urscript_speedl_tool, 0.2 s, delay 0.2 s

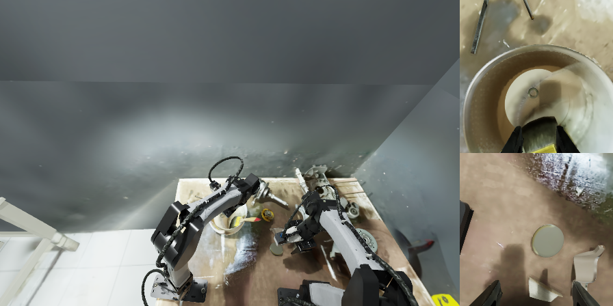R 257 748 225, -33 94 -13, -27 3 96, 64. L 6 739 370, -25 93 27, 67 -3 74, 32. Camera 854, 2 73 68, 100 -3 0

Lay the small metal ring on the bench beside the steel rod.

speedl(in_tool([0.003, -0.006, -0.025, 0.00, 0.00, 0.00]), a=5) # right
rq_move(79) # right
speedl(in_tool([-0.015, 0.005, 0.012, 0.00, 0.00, 0.00]), a=5) # left
rq_move(170) # left
